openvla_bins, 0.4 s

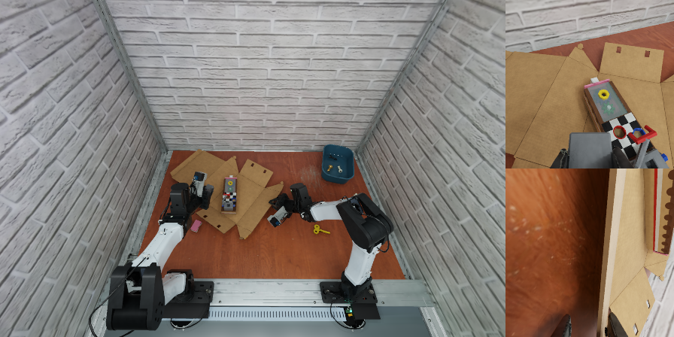R 98 172 980, -66 6 75, -52 -76 -39, 29. L -191 89 867, 31 -37 88, 94 27 -21, 30. Camera 901, 1 -63 -78

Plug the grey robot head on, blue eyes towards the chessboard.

128 128 127 128 128 128 79 128 128 128 128 127 127 66
